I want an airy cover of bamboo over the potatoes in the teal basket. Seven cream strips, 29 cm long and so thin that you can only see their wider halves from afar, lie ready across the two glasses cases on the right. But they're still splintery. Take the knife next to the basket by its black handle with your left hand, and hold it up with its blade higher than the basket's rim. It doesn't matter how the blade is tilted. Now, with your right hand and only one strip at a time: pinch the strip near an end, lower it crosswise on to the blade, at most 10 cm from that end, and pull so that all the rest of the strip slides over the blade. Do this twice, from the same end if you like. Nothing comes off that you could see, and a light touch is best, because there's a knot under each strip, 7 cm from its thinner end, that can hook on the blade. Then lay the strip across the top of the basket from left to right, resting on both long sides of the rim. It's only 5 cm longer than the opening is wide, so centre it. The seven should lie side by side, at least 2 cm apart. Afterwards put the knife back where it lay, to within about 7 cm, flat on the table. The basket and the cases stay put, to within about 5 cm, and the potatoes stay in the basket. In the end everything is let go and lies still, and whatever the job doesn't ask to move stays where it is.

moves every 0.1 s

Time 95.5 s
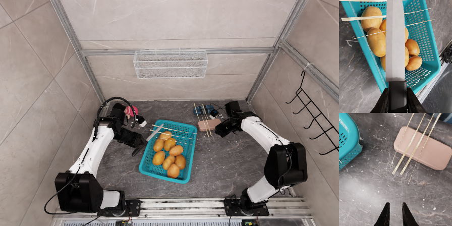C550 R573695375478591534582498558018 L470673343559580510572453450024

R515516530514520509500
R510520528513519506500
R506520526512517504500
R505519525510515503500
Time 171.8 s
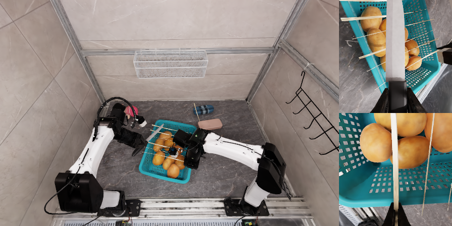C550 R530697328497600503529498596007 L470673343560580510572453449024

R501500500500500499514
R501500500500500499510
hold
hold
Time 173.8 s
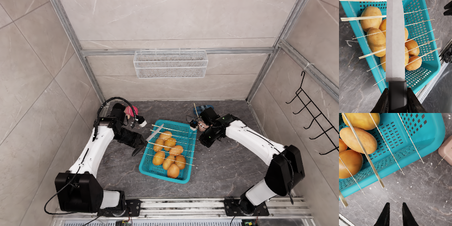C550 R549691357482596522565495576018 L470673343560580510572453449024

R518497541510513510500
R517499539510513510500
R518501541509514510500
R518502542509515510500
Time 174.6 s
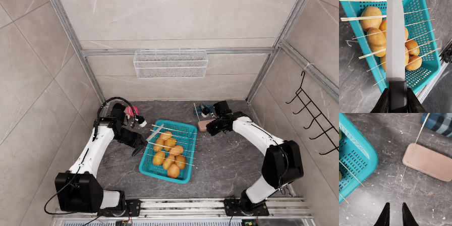C550 R560693378478589540584496554018 L470673343560580510572453449024

R506520529508516507500
R501526524508516505500
R500531522507516504500
R500520519507513503500
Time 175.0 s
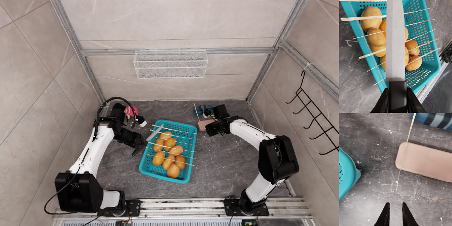C550 R561703382481588543590499543018 L470673343560580510572453449024

R499514519508511503500
R499509518508511503500
R499513516507510502500
R500515513506510502500
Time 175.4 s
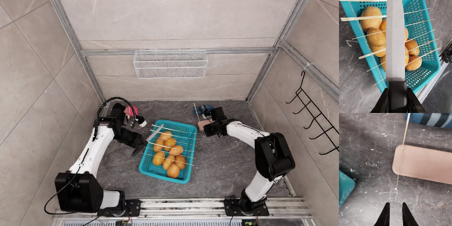C550 R560707385483586547593498536018 L470673343560580510572453449024

R501512511506509501500
R501509511506508501500
R501507511506507501500
R501508510505507502500
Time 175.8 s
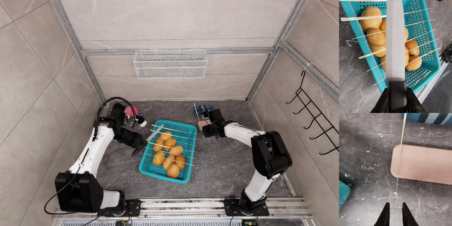C550 R559711387485586550595498532018 L470673343560580510572453449024

R502509508504507501500
R502508507504506501500
R502505506504505501500
R502502506504504501500
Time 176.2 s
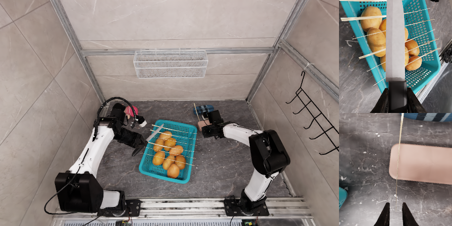C550 R559713387487585550596498529018 L470673343560580510572453449024

R502501506504503501500
R502501505504503501500
R502501504503503501500
R502501504503502501500
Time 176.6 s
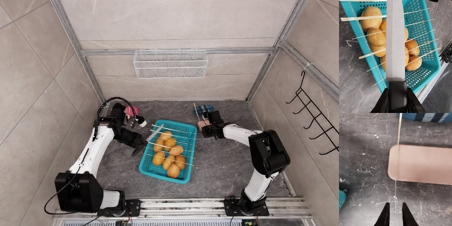C550 R560713388487584552596498527018 L470673343560580510572453449024

R501500504
R501500502
hold
hold
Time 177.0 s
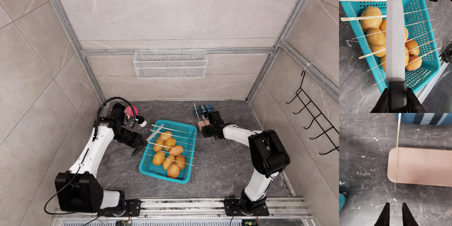C550 R560713389487583554596498526018 L470673343560580510572453449024

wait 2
R500506501
R500510503499501499500
R499514504
R500510503
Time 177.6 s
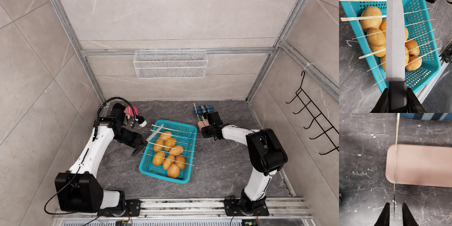C550 R560716389488584553597498526018 L470673343560580510572453449024

R499506503
R499504503
R499507502
R499510500
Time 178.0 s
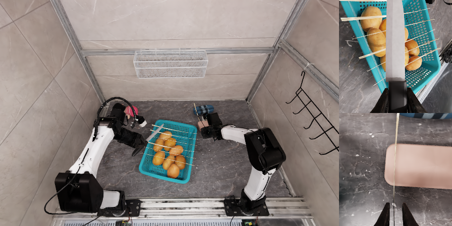C550 R560718390488584553597498526018 L470673343560580510572453449024

R499510500
R499506501
R499503501
hold
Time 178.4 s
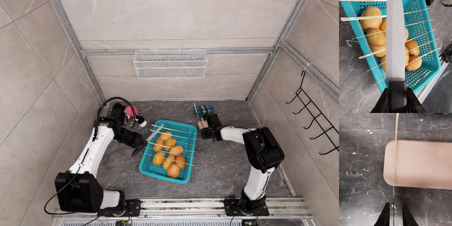C550 R560720390488584553597498525018 L470673343560580510572453449024

hold
hold
R499501500500500500482
R499501500500500500482
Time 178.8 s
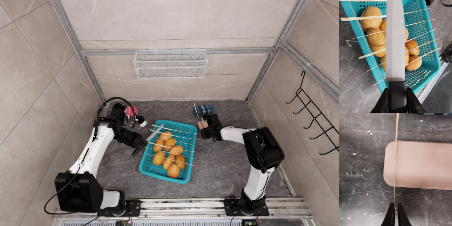C550 R560720390488583554597498525004 L470673343560580510572453449024

R499501499500500500495
hold
hold
hold
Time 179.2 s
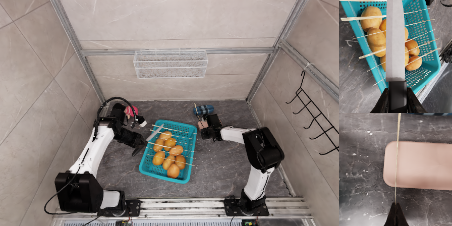C550 R560720390488583554597498525001 L470673343560580510572453449024

R503486499502500501500
R506472500504501501500
R509449494504500501500
R512428490505498502500
R512416486505497502500
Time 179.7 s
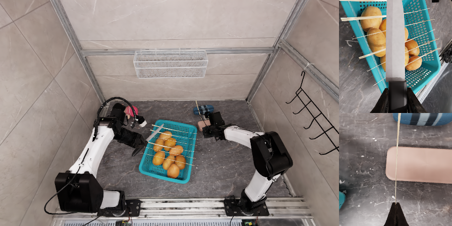C550 R561708388487581557597498525001 L470673343560580510572453449024

R513414485504496501500
R500429477501492500500
R489444468499488499500
R477465463496485498500
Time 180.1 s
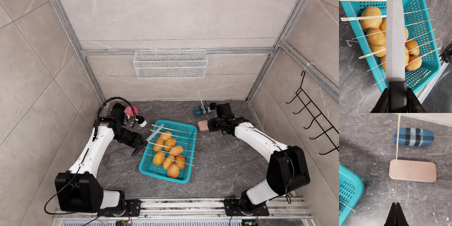C550 R561687383484579560595497530001 L470673343560580510572453449024

R468476462496483499500
R464480465497482499500
R474482475499487500500
R474478477501487500500
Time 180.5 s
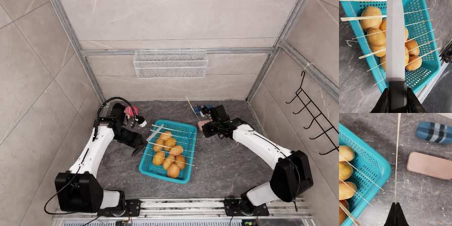C550 R551686373477582552590497544001 L470673343560580510572453449024

R472475477502487501500
R466473473502484501500
R473474478502487502500
R473475478502487502500
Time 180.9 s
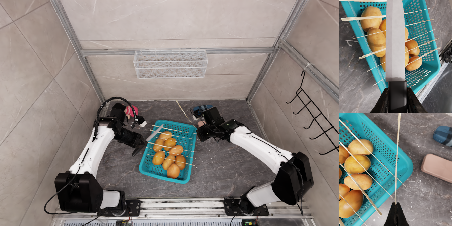C550 R542683366471583548583497555001 L470673343560580510572453449024

R472476476501487502500
R466474472501485501500
R473475477502488502500
R474477478501488502500
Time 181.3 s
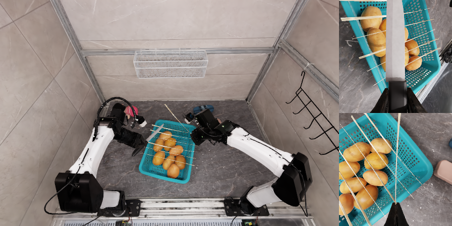C550 R532680359466583544575497566001 L470673343560580510572453449024

R473480476500487501500
R467478472500485501500
R472481478500487501500
R473485479499487500500
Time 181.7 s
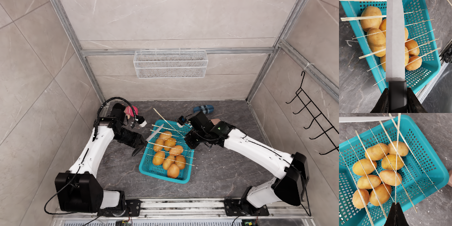C550 R522676352460583539567497575001 L470673343560580510572453449024

R472487478499487500500
R469485476499485500500
R474485479499487501500
R478488491499491501500
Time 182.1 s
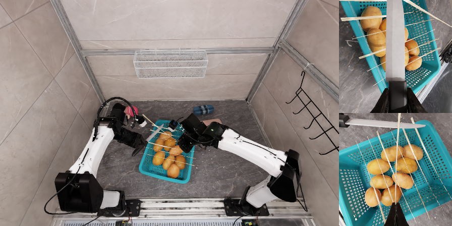C550 R513674346457584533557497582001 L470673343560580510572453449024

R481491499499494500500
R481492502500495500500
R484492501500496501500
R487490500500496501500
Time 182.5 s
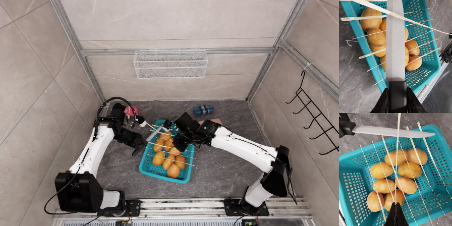C550 R508675347457585531555497584001 L470673343560580510572453449024

R489489501500497501500
R489489501500497502500
R490491500500497501500
R491492500500497501500
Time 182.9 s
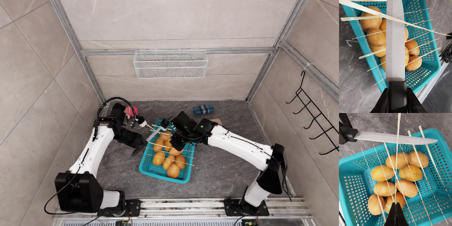C550 R505675348457585531554497584001 L470673343560580510572453449024

R491490500500497501500
R494490499500497502500
R497490498500497502500
R498490498501497502500
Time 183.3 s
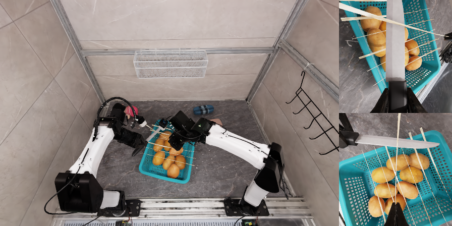C550 R503675348457585530554497584001 L470673343560580510572453449024

R498490498501497502500
R498490498
R498491498
R499492498
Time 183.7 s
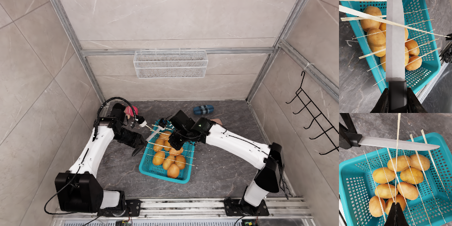C550 R503674348455584530552498585001 L470673343560580510572453449024

R500494498
R501495499
R501495499
R501496500
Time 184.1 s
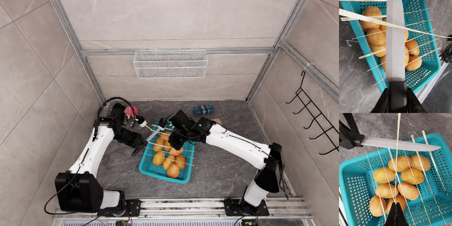C550 R503674348455584529552498586001 L470673343560580510572453449024

R501496500
R501497500
R500498500
hold
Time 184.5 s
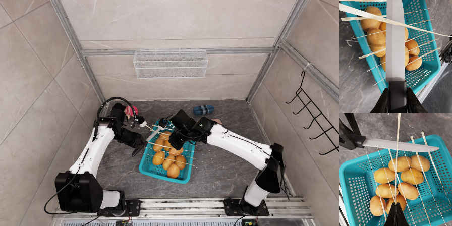C550 R503673348454584530552498586001 L470673343560580510572453449024

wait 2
R496501503500501500507
R492501506
R487502510
R484508513
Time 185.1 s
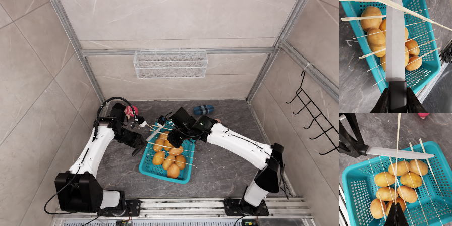C550 R500669349452582531552498586001 L470673343560580510572453449024

R484516513498501497500
R485519512497500496500
R491521507497500496500
R496522504497501495500
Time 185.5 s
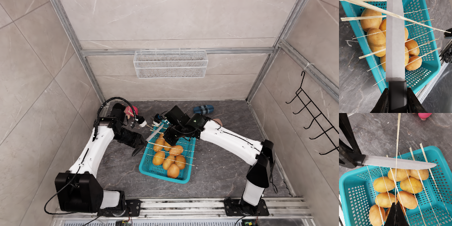C550 R496671352453583531552498586001 L470673343560580510572453449024

R500525501496501495500
R501528500496501494500
R502530499495501493500
R504532498495500493500
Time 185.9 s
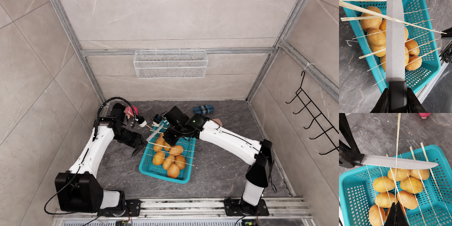C550 R496672352453583530552498586001 L470673343560580510572453449024

R511531493495500492500
R517529488495501492500
R526523481496501493500
R532514477497501495500
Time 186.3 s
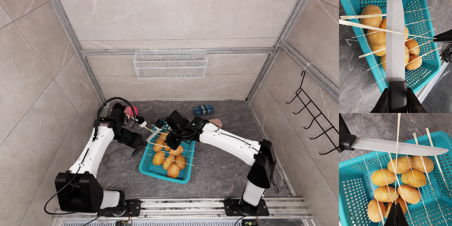C550 R501678349458587527551498586001 L470674342559580510572453450024

R538510472497500496500 L501498501
R538511472498501496500 L501498501
R531513478498501496500 L501498501
R530514479498501496500 L501498501
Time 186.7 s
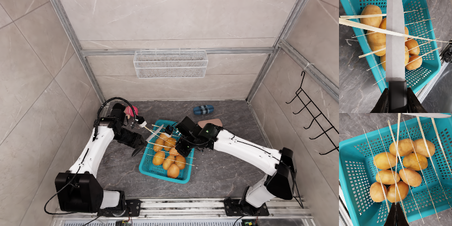C550 R512678340459588526551498586001 L470674342559580510572453450024

R531516478498501496500 L501498501
R534518476498501496500 L501498501
R535518474498501496500
R535520474498501496500
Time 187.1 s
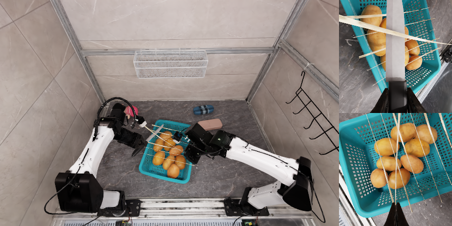C550 R523680333460588525551498586001 L470674343559580510572453450024

R534521476498501496500
R535524476498501496500
R535526476498502496500
R532526478498502496500
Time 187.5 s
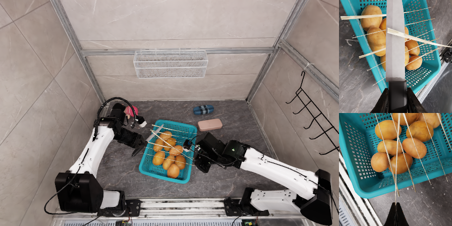C550 R533684325460588525550498586001 L470674343559580510572453450024

R532526478498502497500
R533527478498502498500
R525523484498502497500
R521519486498502497500
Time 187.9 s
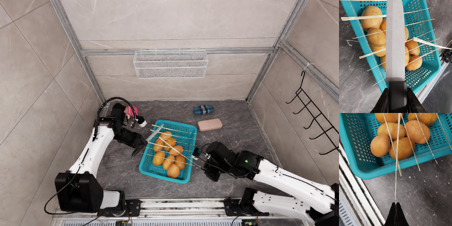C550 R542689319459587526550498586001 L470673343559580510572453450024

R519517487498502497500
R514505491497502496500
R506489498497502495500
R498477505497502495500
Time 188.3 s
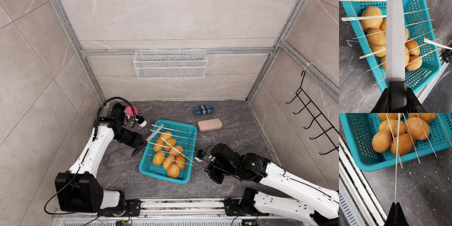C550 R544686317458587526550498586001 L470673343559580510572453449024

R494471507497502495500
R499485504497502494500
R504498500497502494500
R507508498497502494500
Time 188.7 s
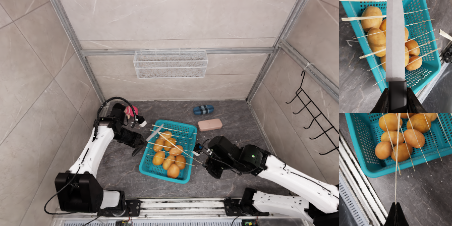C550 R542678318459588525550499586001 L470673343559580510572453449024

R506510499497502495500
R504508500498502496500
R503507501498502496500
R503507501499501497500
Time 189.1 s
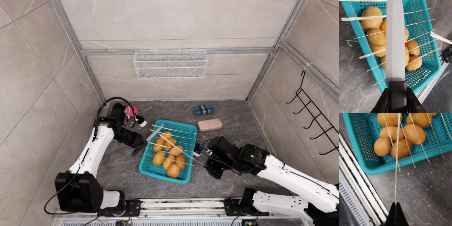C550 R543680318462589524551498586001 L470673343559580510572453449024

R502505501
R501502500
R501502500
R501502500
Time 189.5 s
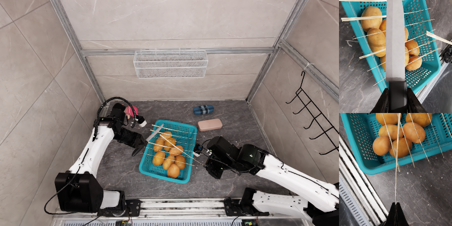C550 R543680318463590524551498586001 L470673343559580510572453449024

R501502500
R501502500
hold
hold
hold
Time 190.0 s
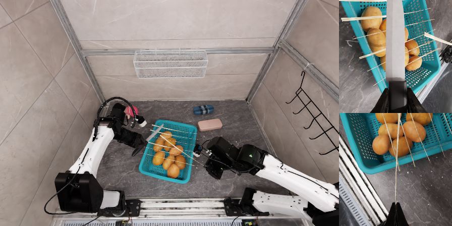C550 R543680318464590524551498586001 L470673343559580510572453449024

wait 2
R488494508
R477489516
R466482525500500500500
R471482522
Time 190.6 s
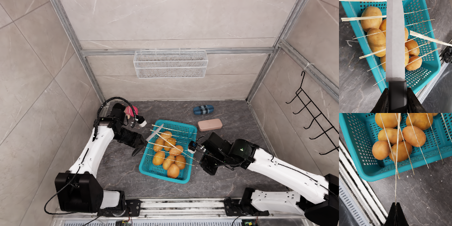C550 R537679322466591522551498586001 L470673343559580510572453449024

R470484522
R470485523
R463485528501500501500
R470490523
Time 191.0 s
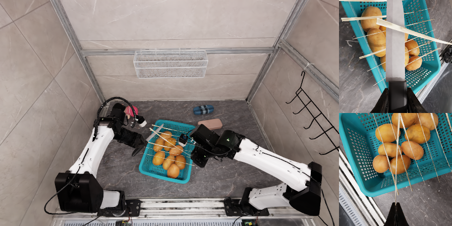C550 R528676329466592522551498586001 L470673343559580510572453449024

R470491524
R469491525
R463491530
R471494524
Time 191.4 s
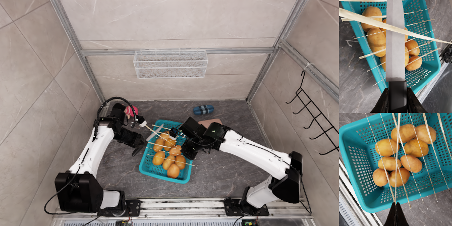C550 R518675336466591522551498586001 L470673343559580510572453449024

R472496523
R470496525
R464496530501500502500
R473499524
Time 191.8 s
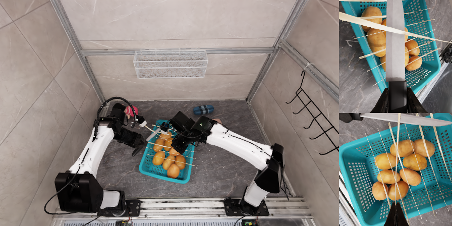C550 R508675343465591523552498586001 L470673343559580510572453449024

R474501523501500502500
R471499524502499502500
R464498529503499503500
R471500524502500503500
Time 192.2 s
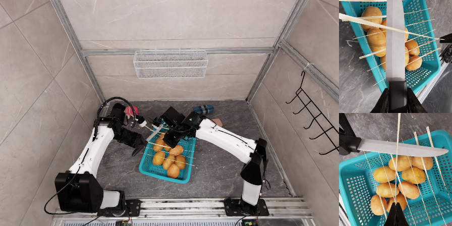C550 R498675350463590524552498586001 L470673343559580510572453449024

R486506513500500500500
R496508506499500499500
R499509504499500498500
R501513502498500497500
R503516501498500496500
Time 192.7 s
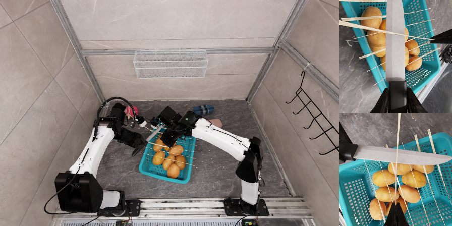C550 R497677351464590524552498586001 L470673343559580510572453449024

R504518500497500496500
R510517495497500495500
R516514491497500495500
R527514483496500494500
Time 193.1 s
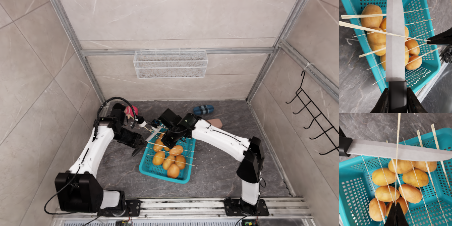C550 R498680350465591522551498586001 L470673342559580510573452451024

R536512476495500492500
R541509473496500493500 L500499503
R541506472496500494500 L500499503
R533503478497500495500 L500500502
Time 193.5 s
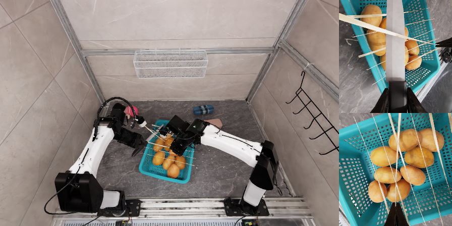C550 R510684341471594518551499586001 L470673343559580510572452450024

R531502479498500496500
R532503478499500496500
R535505476499500496500
R535504476499500497500
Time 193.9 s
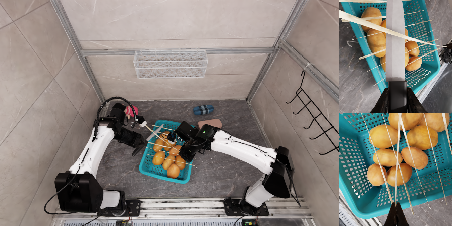C550 R521686334475595516551499586001 L471673343560580511572453449024

R535506476
R533507476499500497500
R532508476
R532510477499500498500
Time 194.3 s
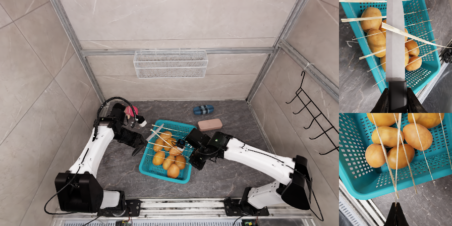C550 R532688326477596515551499586001 L471673343560580511572453449024

R529510479499500497500
R528510478
R529510477
R525509480
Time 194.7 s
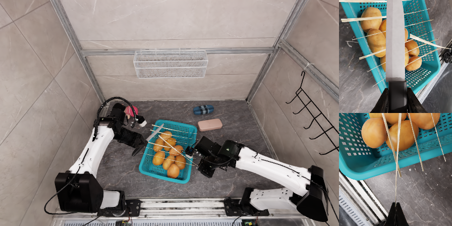C550 R542692319478596515551498586001 L471673343560580511572453449024

R518502486497501496500
R513498491495501493500
R512498494492501488500
R510495497491501486500
